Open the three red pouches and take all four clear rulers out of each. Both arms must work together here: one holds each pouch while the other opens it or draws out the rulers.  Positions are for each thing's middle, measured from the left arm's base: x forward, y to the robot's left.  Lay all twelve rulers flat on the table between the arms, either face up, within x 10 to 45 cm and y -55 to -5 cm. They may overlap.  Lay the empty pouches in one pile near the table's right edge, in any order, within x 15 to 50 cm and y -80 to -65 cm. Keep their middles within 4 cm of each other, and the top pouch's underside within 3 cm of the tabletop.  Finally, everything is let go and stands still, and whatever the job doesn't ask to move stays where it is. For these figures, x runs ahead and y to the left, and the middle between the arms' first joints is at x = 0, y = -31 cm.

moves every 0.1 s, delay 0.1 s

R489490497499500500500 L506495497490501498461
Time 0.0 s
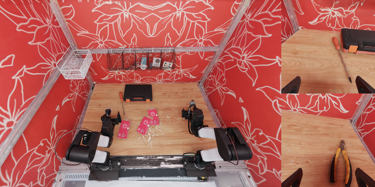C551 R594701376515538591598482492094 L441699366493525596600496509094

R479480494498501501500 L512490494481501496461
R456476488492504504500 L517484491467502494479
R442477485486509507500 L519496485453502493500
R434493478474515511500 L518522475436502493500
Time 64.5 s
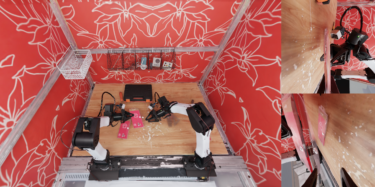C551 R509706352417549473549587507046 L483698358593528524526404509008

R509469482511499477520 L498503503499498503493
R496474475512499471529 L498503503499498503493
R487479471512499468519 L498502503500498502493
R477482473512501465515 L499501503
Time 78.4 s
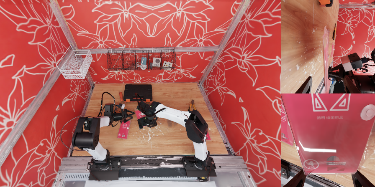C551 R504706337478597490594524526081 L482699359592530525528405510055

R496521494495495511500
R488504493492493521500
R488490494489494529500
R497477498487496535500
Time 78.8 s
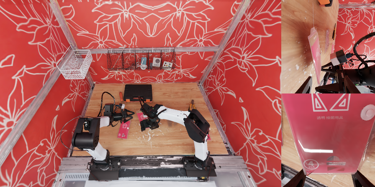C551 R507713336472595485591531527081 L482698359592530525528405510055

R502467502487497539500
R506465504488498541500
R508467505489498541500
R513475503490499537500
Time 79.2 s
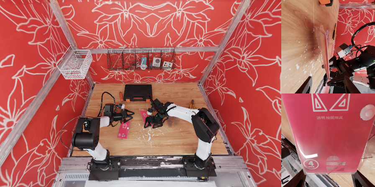C551 R512707339444579475577560519081 L482698359592530525528405511055

R517481502491501534500
R516486500491503527500
R513488500491504521500
R505485499493503515500
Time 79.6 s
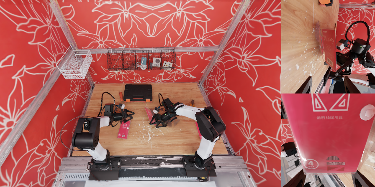C551 R519705341425560472561579506081 L482698359592530525528405511055

R499483497494502511500
R493480497497502508500
R489476499498502506500
R481475499500502505500
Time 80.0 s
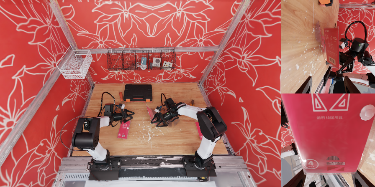C551 R520702343421555473556583501081 L482698359592530525528405511055

R474476499501501504500
R470480492502498504500
R471484488502496504500
R481489491502497503500
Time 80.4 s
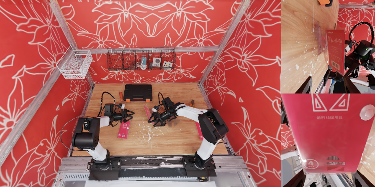C551 R514698340420554473555583502081 L482698359592530525528405510055

R489491497501499503500
R495492502501500503500
R496492503502500503500
R496492503502500503500
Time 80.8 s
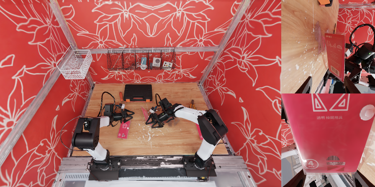C551 R511697338421554471556583503081 L482698359592530525528405510055

R496492503502500503500
R497492503502500503500
R498494502501500503500
R499496500
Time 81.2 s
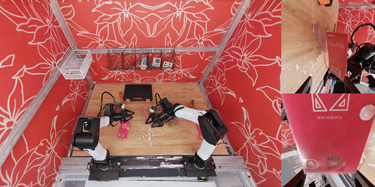C551 R510696339420554472555584505081 L482698359592530525528405510055

R499498499
R499499498
R499499498
R500499498
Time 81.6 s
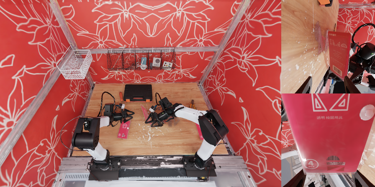C551 R510695339420553472554584505081 L482698359592530525528405510055

hold
hold
hold
hold
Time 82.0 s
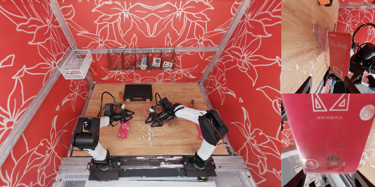C551 R509695339419552472553585505081 L482698359592530525528405510055

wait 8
R514499496501500496504
R527496494501501494500
R549498490503502487500
R566503488504504481500
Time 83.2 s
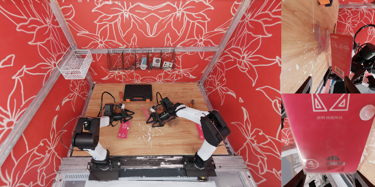C551 R513693338420553472554584505080 L482698359592530525528405510055

R580513481504505473500
R586520477504505467500
R590524474504504462500
R591525474504504459500
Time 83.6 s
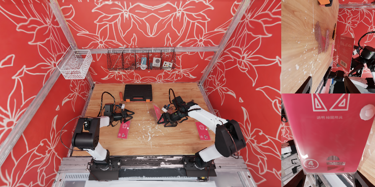C551 R535691336430570484569572507080 L482698359592530525528405510055

R593526474503504458500
R595526473502505457500
R596525473502505458500
R596524473501504459500
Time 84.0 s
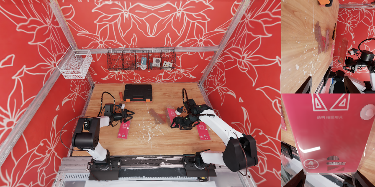C551 R560695331457590496590543505080 L482698359592530525528405510055

R596524474500503463500
R595524475500502466500
R590525475498499474500
R584524476497496481500
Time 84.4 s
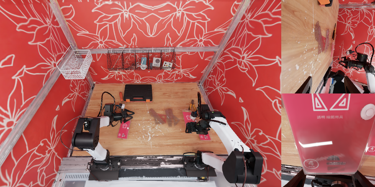C551 R588701325486599504599514496080 L482698359592530525528405510055

R571524481496493488500
R560524485497491492500
R542526490496489495500
R530527492496490496500
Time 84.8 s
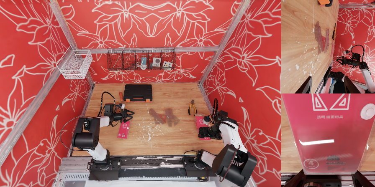C551 R609707320497600504600504492080 L482698359592530525528405510055

R517521495497492497500
R510514496497494497500
R507508495497497497500
R504507494496498498500
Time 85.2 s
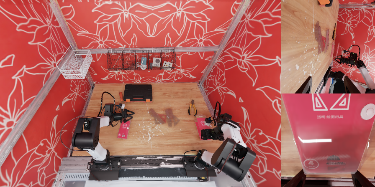C551 R614711320498600505600502499080 L482698359592530525528405510055

R503507492495499499500
R502507491495500499500
R502506492495500499500
R501504495496500500500
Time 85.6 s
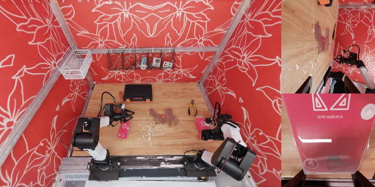C551 R615712319499600503600501501080 L482698359592530525528405510055

R501502498
hold
hold
hold
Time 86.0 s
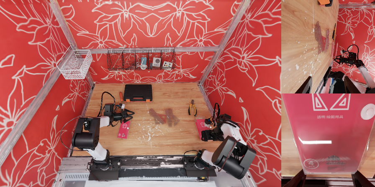C551 R615713318499600500600501501080 L482698359592530525528405510055

hold
R504504504502500499500
R508508508504499498500
R507513507503499498500
R504517504
R501516501501500500500
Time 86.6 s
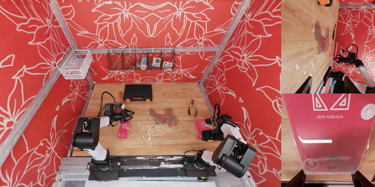C551 R617715319501600502600499501080 L482698359592530525528405510055

R500515500
R499512500500500500500
R498511499
R497509498499500501500
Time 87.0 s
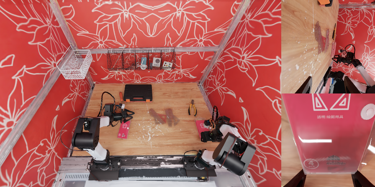C551 R617719319500600502600500501080 L482698359592530525528405510055

R497507498
R498505499
R498504499
R498503499
